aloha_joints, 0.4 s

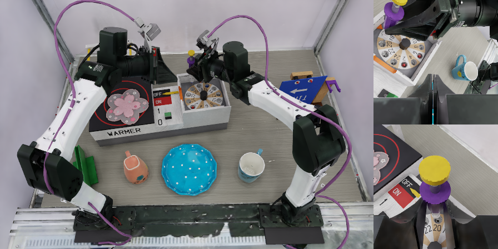R joints 28 101 78 9 -21 -5, 444 3 245, 62 76 -22, 77 -63 -1, 20. L joints -20 88 90 -33 41 -11, 341 63 323, 39 -84 -38, -68 -54 50, 0. Camera -193 7 938, 51 2 -86, -1 -100 -3
[-0.343, 1.534, 1.571, -0.581, 0.724, -0.190, 0.00, 0.490, 1.765, 1.359, 0.153, -0.374, -0.089, 0.23]

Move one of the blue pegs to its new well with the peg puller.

[-0.309, 1.734, 1.781, -0.590, 0.779, -0.146, 0.00, 0.473, 1.793, 1.385, 0.138, -0.418, -0.117, 0.00]
